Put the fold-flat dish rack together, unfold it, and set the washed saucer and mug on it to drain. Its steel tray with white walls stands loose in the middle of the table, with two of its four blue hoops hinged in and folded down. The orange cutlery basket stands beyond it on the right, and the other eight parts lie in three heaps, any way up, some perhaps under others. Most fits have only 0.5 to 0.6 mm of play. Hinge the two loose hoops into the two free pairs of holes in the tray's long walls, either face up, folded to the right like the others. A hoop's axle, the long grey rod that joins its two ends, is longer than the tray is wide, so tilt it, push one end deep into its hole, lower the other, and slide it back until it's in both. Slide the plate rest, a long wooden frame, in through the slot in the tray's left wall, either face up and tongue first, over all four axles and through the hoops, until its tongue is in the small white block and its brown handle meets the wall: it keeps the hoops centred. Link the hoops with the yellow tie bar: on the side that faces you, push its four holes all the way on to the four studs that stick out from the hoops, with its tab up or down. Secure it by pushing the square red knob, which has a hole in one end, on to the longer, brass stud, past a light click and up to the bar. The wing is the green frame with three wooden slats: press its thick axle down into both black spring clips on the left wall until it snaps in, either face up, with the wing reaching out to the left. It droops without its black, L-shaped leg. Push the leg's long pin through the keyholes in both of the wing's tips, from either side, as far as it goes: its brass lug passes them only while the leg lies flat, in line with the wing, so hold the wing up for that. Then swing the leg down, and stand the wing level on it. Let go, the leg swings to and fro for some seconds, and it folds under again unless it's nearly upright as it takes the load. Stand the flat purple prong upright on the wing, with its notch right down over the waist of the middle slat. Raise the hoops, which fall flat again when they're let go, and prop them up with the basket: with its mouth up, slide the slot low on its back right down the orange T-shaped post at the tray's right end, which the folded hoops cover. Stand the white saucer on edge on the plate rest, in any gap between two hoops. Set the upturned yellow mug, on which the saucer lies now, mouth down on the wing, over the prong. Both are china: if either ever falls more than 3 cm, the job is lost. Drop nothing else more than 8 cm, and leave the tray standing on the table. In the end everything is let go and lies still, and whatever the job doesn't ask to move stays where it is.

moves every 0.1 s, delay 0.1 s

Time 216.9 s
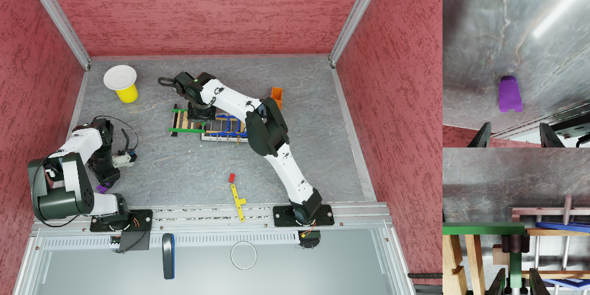C563 R483713390503599516600497495026 L397723328473593477564499423048

R506488492497500497500 L492508507504501501500
R502491495498500499500 L494507507503501501500
R500491497499500500500 L495508504
R499491499 L496508503
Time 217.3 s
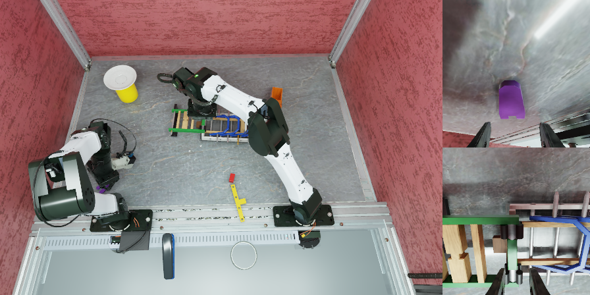C563 R484709389504599515600497495026 L396725328473594479563501423048

R498491499500500500500 L496508502
R498492500501500500500 L496508502500500501500
R499496499 L496508502
R499497498500500499500 L496507502
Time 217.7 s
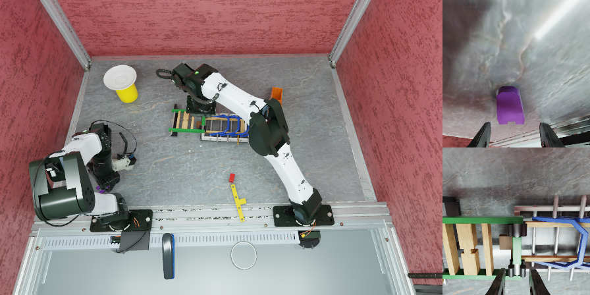C563 R483706390502599516600499495026 L396727328473594479563501423048

R499498498 L496505503
R500503497 L496504503
R501503497 L496503503
R501503497 L496503502
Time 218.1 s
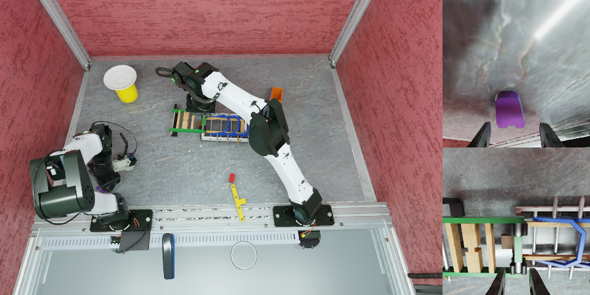C563 R483704390501599517600500495026 L396728328473594479563501423048

R501503497 L496502502
R500503497 L496502502
R500503498 L497501501
R500503499 L498500501
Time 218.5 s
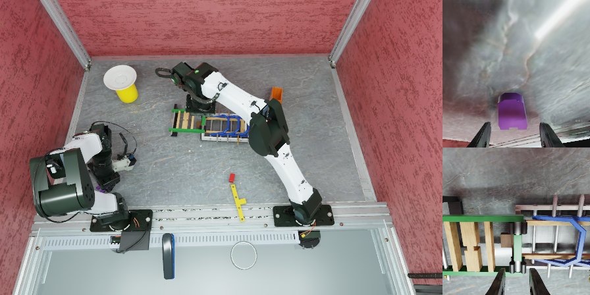C563 R483705389502599516600499495026 L395729328472594479563502423048

R501503501
R501503501
R501502502
R501502501
R501503501
R500503501
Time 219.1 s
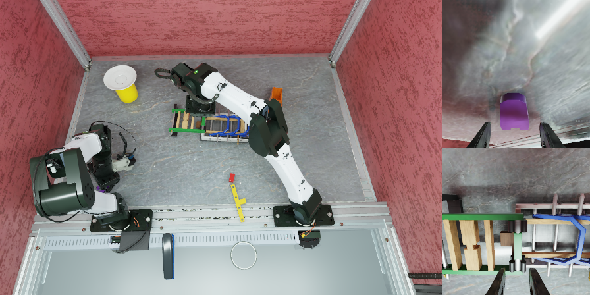C563 R483704389502599517600499495026 L395729329472594479563502422048

R500503501
R500503501
R500503501
R500503500 L500502502
R500503500 L500504503
R500502500 L501505502
R500502500 L502506502
R500502500 L502504501
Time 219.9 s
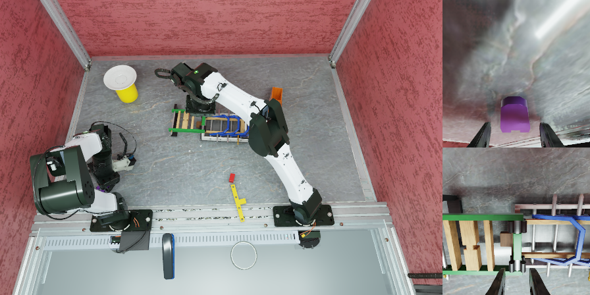C563 R483704389502599517600498495026 L395729329472594479563502422048

R500502500 L502504500
R500502500 L502503499500500499460
L502503499500500499460
L502503501500501500470
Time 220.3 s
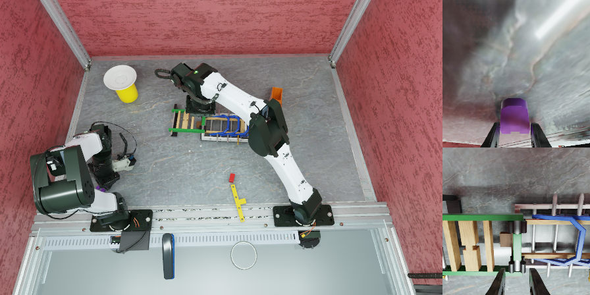C563 R483705389503599517600498495026 L395729329472593478563501422030

L502503501501500500470
L502503501500500500470
L501503501
L502493495498500499490
L503484488495499498490
L502471494498499499490
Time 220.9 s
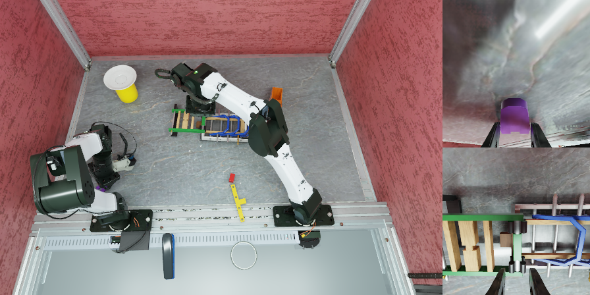C563 R483705389502599517600498495026 L395729328472593478563500422030

L500459503502499500490
L499465507503500500490
L500477501
L502490493497500499490
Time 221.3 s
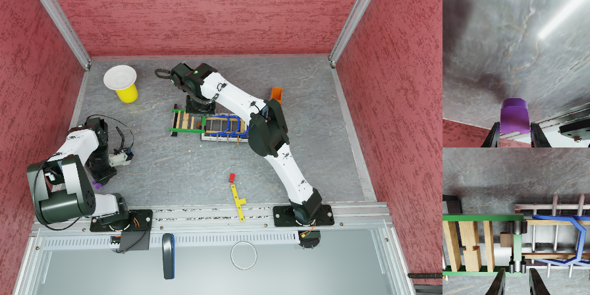C563 R483705389502599517600498495026 L395721331471594481563504422030

L502492492497500499490
L502493495
L502493496
L501493498
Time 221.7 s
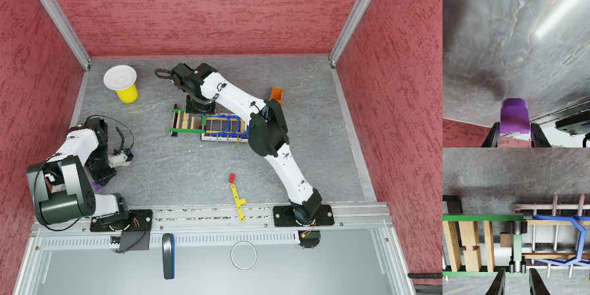C563 R483705389502599517600498495026 L395721329471593479563502422030

L500494501
L500496502
hold
hold
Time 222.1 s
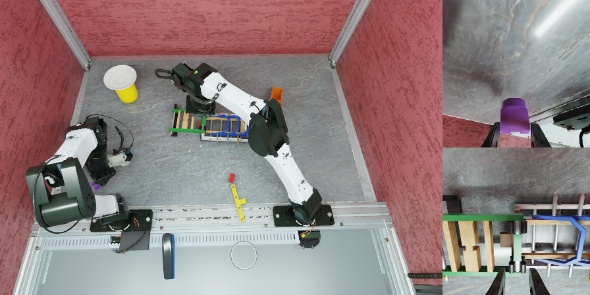C563 R483705389503599517600498495026 L395719329472593479563501422030

hold
hold
R510489501499502500500 L509498509506499503490
R520478502499504500500 L518496517512498505490
R522475501499504500500 L518495518513498505490
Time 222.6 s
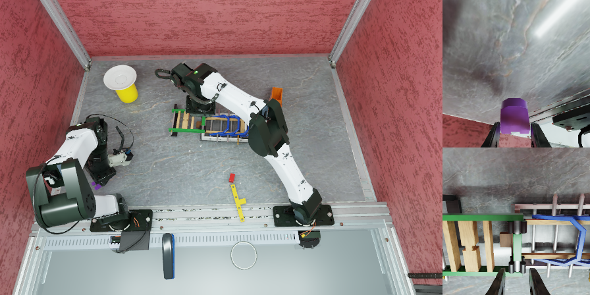C563 R484705389504599516600497495026 L397718331470594483562505421030

R527464500500505500500 L520495519516494506490
R529452499501505501500 L521496521518492506490
R523450497502504503500 L518497520516493505490
R523443499503505504500 L518496522519491505490
